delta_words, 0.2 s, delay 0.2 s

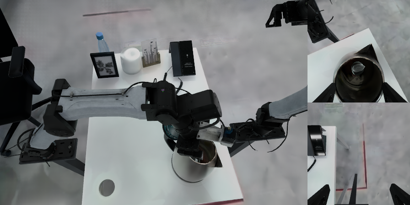R 454 416 569, -5 87 49, 99 0 10, 95. L 146 545 168, 51 84 -19, -34 -1 -94, 75. Camera 779, 0 86 50, 100 0 0

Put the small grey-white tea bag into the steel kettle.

R right 0 L left 3 up 9 away 2 tipaway 0 open 1
